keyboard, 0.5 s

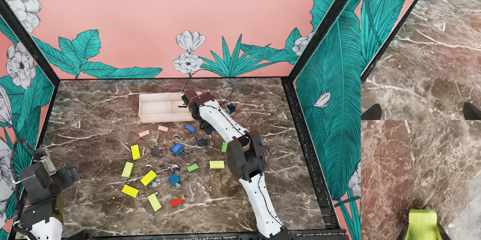R 153 893 479, 44 88 18, 38 1 -93, 28. L -416 782 244, -33 67 67, 90 0 43, 91. Camera 920, 0 87 49, 100 0 0

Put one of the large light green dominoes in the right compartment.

R> a17 r74 w8 i4 q12 j3 x12
